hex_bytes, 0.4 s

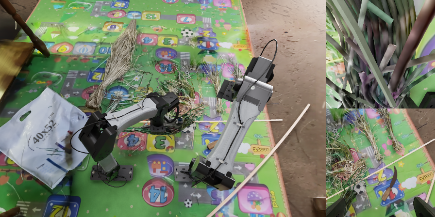R 282 576 355, 23 86 46, 89 1 -46, 92. L -25 811 315, -2 100 -2, 6 -2 -100, 51. Camera 915, 0 88 47, 100 0 0

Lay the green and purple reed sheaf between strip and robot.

80080080080080080000089E83FA3A8058059D4E2D
